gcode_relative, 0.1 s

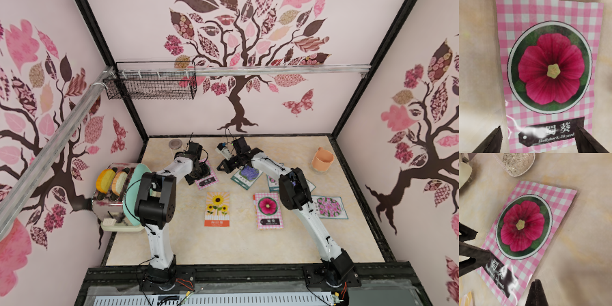R 485 122 35, 9 78 -62, 77 -45 -45, 0. L 432 218 41, 33 -7 -94, 39 -90 20, 69. Camera -129 73 881, 65 -1 -76, -2 -100 -1

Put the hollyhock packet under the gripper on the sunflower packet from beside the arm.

T2 G91 G1 X0.0 Y0.0 Z0.0 A0.0 B0.0 C0.0 S68.1
